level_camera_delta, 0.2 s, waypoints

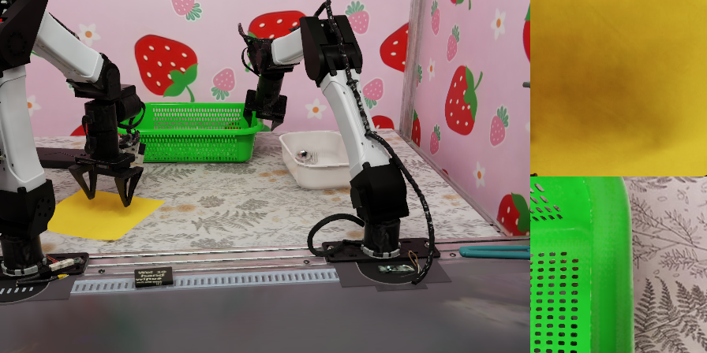R -8 435 1457, -13 83 54, 99 17 -2, 56. L -314 473 1078, 0 100 -1, 91 0 -42, 88. Camera 514, 0 37 93, 100 0 0

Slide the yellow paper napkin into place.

R503488500500500500501 L500507501500500500499
